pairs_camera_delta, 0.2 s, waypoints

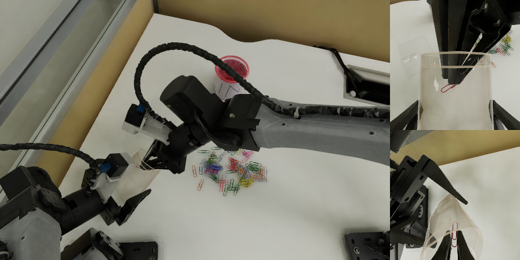R -104 72 502, -77 49 42, 7 -58 81, 10. L -133 106 511, 61 -27 75, 67 68 -30, 83. Camera 592, 2 -44 -90

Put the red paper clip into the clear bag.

R: position x=-7 y=-7 z=-12 rotation rx=+1.1 ry=-2.2 rz=+1.1 grip=+11 | L: position x=+0 y=+0 z=+0 rotation rx=+0.0 ry=+0.0 rz=-0.1 grip=-4
